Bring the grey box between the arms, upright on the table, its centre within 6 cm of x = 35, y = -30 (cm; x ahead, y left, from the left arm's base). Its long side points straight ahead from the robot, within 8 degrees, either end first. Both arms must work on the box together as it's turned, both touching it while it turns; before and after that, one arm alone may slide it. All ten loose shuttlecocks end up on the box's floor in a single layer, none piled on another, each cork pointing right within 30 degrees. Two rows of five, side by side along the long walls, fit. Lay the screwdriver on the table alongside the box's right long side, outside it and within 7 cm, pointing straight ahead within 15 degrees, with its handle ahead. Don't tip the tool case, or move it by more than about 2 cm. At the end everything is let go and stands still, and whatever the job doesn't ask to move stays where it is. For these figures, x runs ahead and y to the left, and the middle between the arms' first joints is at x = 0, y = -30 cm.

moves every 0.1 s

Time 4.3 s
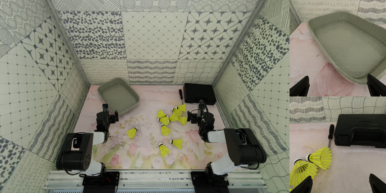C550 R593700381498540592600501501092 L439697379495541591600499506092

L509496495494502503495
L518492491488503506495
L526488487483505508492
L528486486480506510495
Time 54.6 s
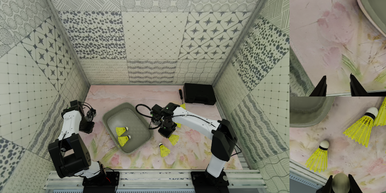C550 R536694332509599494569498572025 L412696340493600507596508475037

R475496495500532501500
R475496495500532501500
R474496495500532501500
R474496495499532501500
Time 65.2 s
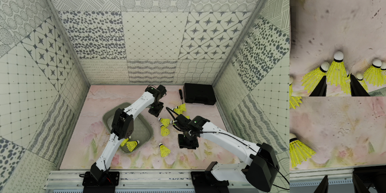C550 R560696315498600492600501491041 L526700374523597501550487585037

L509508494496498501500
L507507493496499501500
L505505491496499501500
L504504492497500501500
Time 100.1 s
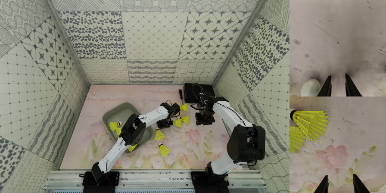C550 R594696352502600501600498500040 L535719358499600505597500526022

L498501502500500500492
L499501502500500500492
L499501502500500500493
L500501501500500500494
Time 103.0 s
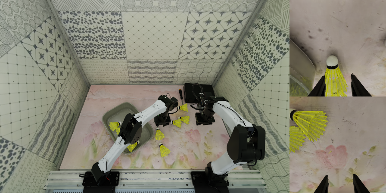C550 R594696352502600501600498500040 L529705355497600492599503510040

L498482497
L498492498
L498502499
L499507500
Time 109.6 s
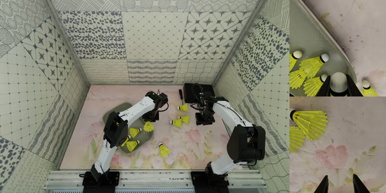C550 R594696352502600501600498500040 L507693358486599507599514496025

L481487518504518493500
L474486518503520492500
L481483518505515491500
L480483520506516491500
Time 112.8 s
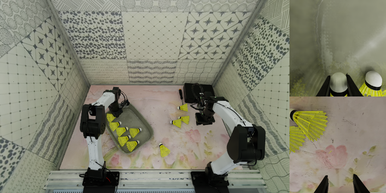C550 R594696352502600501600498500040 L449713379494600502563505422025

L506506511506501495500
L506506511506501495500
L506504511506501495500
L506501510506501495500
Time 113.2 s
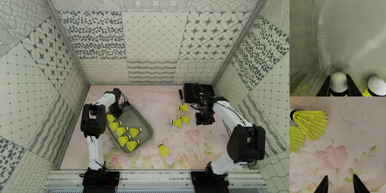C550 R594696352502600501600498500040 L449716379494600502563505422025

L506499510506501495500
L505497510506501495500
L505497510506501495500
L505497509506501495500
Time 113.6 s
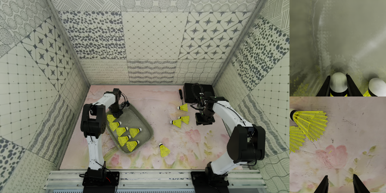C550 R594696352502600501600498500040 L449716379494600503563506422025

L505497509506501495500
L505496508505501496500
L504493508504501497500
L503493506504500498500
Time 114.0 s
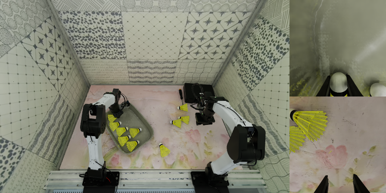C550 R594696352502600501600498500040 L450717380498600505563505422025

L501493504
L500493503
L499493501
L499494500
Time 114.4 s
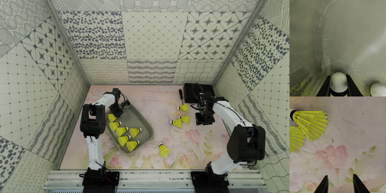C550 R594696352502600501600498500040 L450716381499600507563506422025

L499497500
L499499499
hold
hold
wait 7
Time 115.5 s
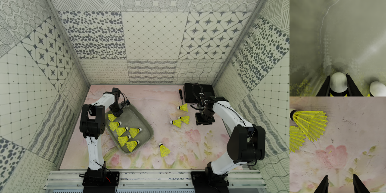C550 R594696352502600501600498500040 L450715382499600508563507422025

L500501499499500501514
L500501499499500501512
L500501500500500501507
hold
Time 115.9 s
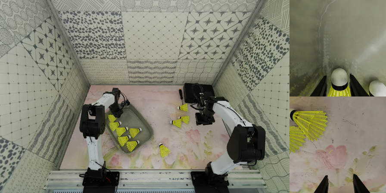C550 R594696352502600501600498500040 L450715381498600507563506422036

hold
hold
L501483500
L501466500
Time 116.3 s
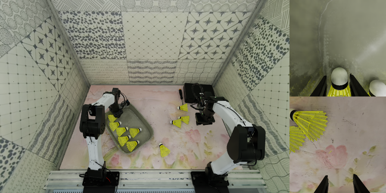C550 R594696352502600501600498500040 L450715381498600506563506422036

L505444497500499499500
L509427496502497499500
L520438484502492499500
L529458472500487499500
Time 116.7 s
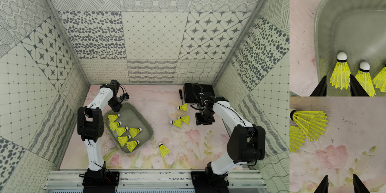C550 R594696352502600501600498500040 L452696381498599511566510426036

L536479465497484499500
L537494465497482499500
L534501468498479499500
L533502471500478499500
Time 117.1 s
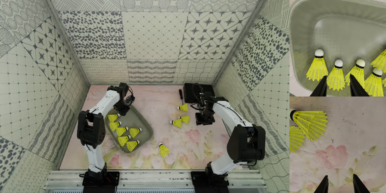C550 R594696352502600501600498500040 L465693370497600507576507435036

L534500475502477498500
L536499477503477498500
L535499478504477498500
L536500479504477498500
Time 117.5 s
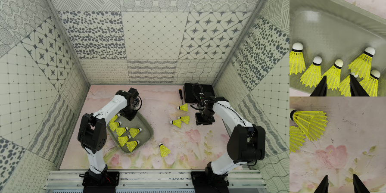C550 R594696352502600501600498500040 L477694361496600506586506450036

L536500478504476498500
L535500479505476498500
L535500478505476498500
L535500478505476498500
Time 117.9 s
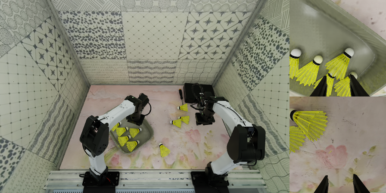C550 R594696352502600501600498500040 L489695352496600508594507467036

L534500479505476498500
L534501479504476498500
L534502479504476498500
L534503479504476498500
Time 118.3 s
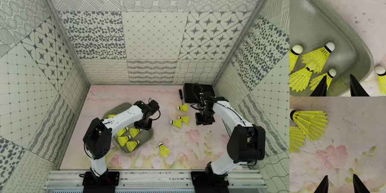C550 R594696352502600501600498500040 L501694344497599510599505486036

L535504479504476499500
L537505480503476499500
L537506481503476499500
L535507480503476500505
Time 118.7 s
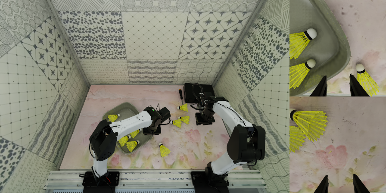C550 R594696352502600501600498500040 L513695336498599512600502505037

L533508479502477500505
L529508480502478501500
L521508486502482502500
L516509489502485502500
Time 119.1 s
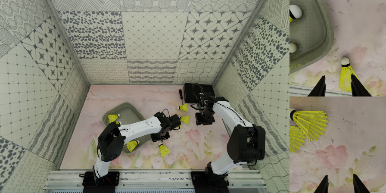C550 R594696352502600501600498500040 L523696330498599513598499522040

L512510492502487503500
L511511492502489503500
L510511493502491503500
L508510494502493503500
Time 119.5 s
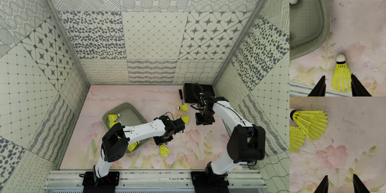C550 R594696352502600501600498500040 L527698327496599513595499532040

L507509496502494503500
L508508497502495502500
L508509496502495502500
L508509496501496502500
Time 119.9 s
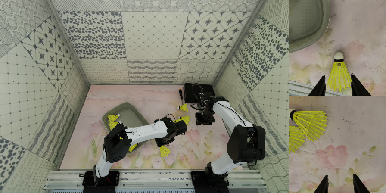C550 R594696352502600501600498500040 L529699325496599513593499536040

L507508497501497502500
L505507500502498503500
L503506500501498503500
L502506500501499503500
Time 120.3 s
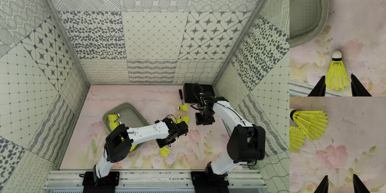C550 R594696352502600501600498500040 L530700325496599514592498539040

L501506500501500503500
L500506500501500503500
L500505500501500503500
L499503500
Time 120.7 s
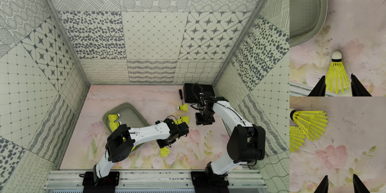C550 R594696352502600501600498500040 L531701325494599514592500539040

hold
hold
hold
hold
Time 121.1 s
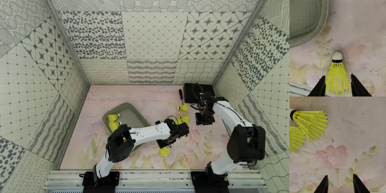C550 R594696352502600501600498500040 L530701325493599515592500539040

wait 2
L500514502
L499525503
L498533503
L498533504
L501528505
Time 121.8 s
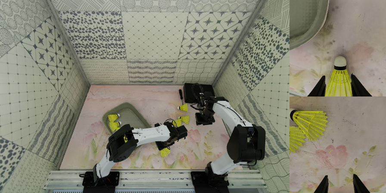C550 R594696352502600501600498500040 L529709324492599514592502539040

L502523506
L502520506
L500518505
L499516505
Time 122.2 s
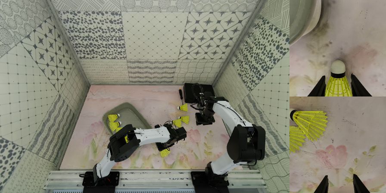C550 R594696352502600501600498500040 L530713324493599515592501539040

L498516505
L498515506
L497516506
L496514505
